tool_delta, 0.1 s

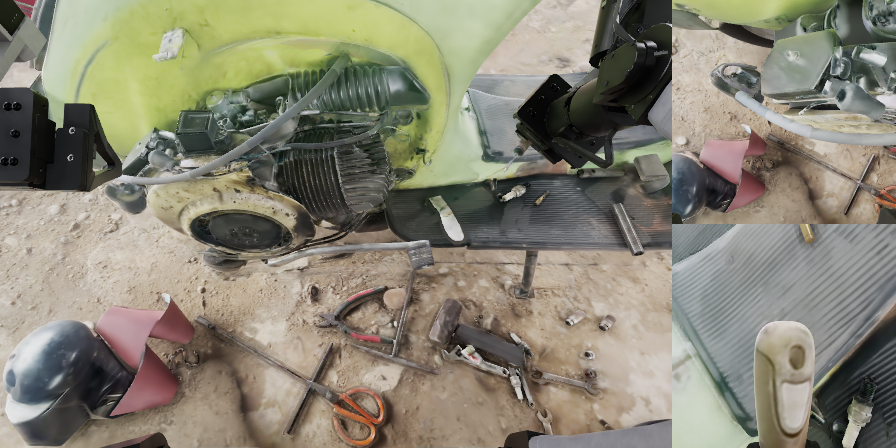R 283 365 369, 9 82 56, 74 32 -59, 20. L -257 249 213, 0 89 45, 100 0 1, 92. Camera 755, 0 86 52, 100 0 0

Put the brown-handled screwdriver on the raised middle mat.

R521477516517488486483 L500500500
